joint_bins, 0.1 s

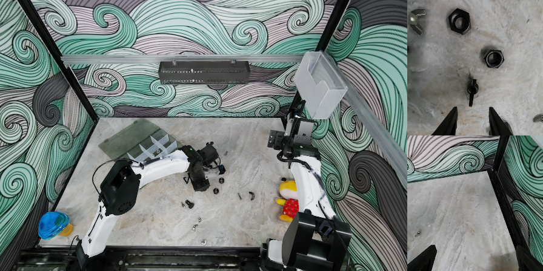R joints -14 78 66 -27 -3 -2, 400 -400 245, 76 -15 -64, -20 -98 0, 92. L joints -50 131 106 -57 3 20, 292 -66 50, 4 -15 -99, -95 -32 1, 37. Camera -109 -85 866, 64 1 -76, 1 -100 -1

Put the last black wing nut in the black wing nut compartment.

128 128 128 128 128 128 255 128 130 127 132 128 128 103
